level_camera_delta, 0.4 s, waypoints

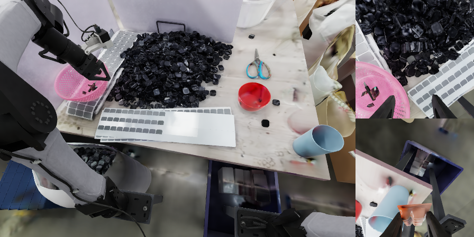R 477 415 97, -11 99 8, 26 11 -96, 34. L -295 395 376, 25 95 18, 74 -7 -67, 52. Camera 553, -7 90 44, 100 8 0

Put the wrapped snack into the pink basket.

R466425576545459486496 L601479447505547463501
